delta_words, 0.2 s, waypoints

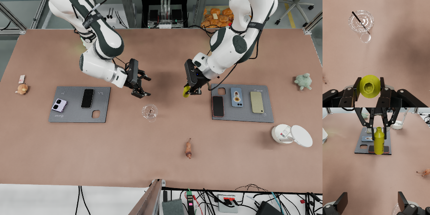R -80 780 399, 77 64 -1, 0 -2 -100, 89. L 119 781 384, -42 91 -5, -13 0 99, 36. Camera 1048, -2 94 34, 100 3 0

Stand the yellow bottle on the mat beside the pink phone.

R left 2 up 3 away 6 tipaway 1 open 1 L right 76 up 1 near 1 ccw 7 close 36
